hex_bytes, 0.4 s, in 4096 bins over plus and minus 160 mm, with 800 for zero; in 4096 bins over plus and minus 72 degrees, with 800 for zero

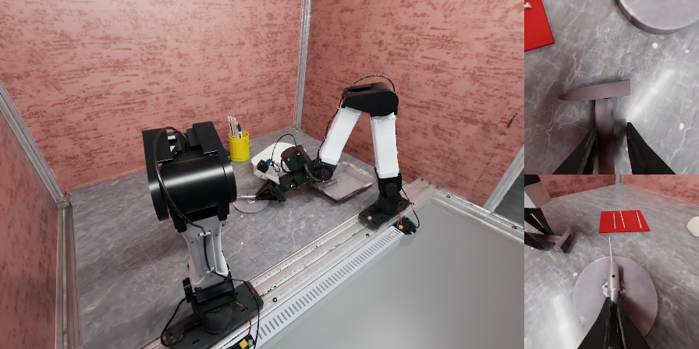R -11 532 672, -85 52 1, 1 0 100, 11. L -152 545 508, 11 92 38, 97 -2 -25, 39. Camera 561, 0 55 84, 100 0 0

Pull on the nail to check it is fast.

800800800800800800FFF9D27D273B8337615C8A4B
